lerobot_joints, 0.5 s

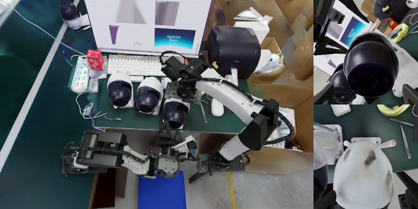R joints 44 89 85 -78 10 57, 236 -125 193, 22 -3 -98, -24 -97 -2, 94. L joints -97 116 49 62 -85 51, 118 -82 142, 98 -21 -1, -12 -54 -83, 94. Camera -163 -4 887, 47 -2 -88, -2 -100 1
{"right_j1.pos": 43.6, "right_j2.pos": 89.3, "right_j3.pos": 85.5, "right_j4.pos": -78.3, "right_j5.pos": 10.1, "right_j6.pos": 57.1, "right_grip.pos": 100, "left_j1.pos": -97.3, "left_j2.pos": 115.9, "left_j3.pos": 48.7, "left_j4.pos": 61.6, "left_j5.pos": -85.0, "left_j6.pos": 51.1, "left_grip.pos": 100}

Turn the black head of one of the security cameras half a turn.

{"right_j1.pos": 44.2, "right_j2.pos": 87.7, "right_j3.pos": 81.4, "right_j4.pos": -72.7, "right_j5.pos": 10.2, "right_j6.pos": 58.7, "right_grip.pos": 100, "left_j1.pos": -94.2, "left_j2.pos": 117.0, "left_j3.pos": 48.4, "left_j4.pos": 65.3, "left_j5.pos": -81.7, "left_j6.pos": 53.2, "left_grip.pos": 100}
